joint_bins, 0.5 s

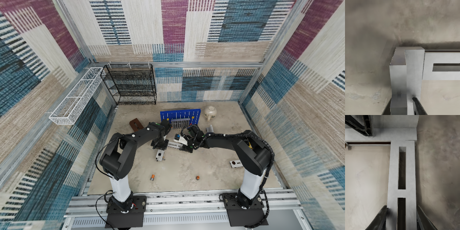R joints 35 110 58 -7 -23 -33, 311 -3 16, 16 60 -79, 96 -27 -1, 36. L joints -30 109 72 -52 0 -14, 296 134 29, 1 0 -100, -28 -96 0, 26. Camera -46 56 799, 63 -1 -77, -3 -100 -1

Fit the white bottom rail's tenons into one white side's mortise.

126 126 129 123 128 126 177 128 128 128 128 128 128 71
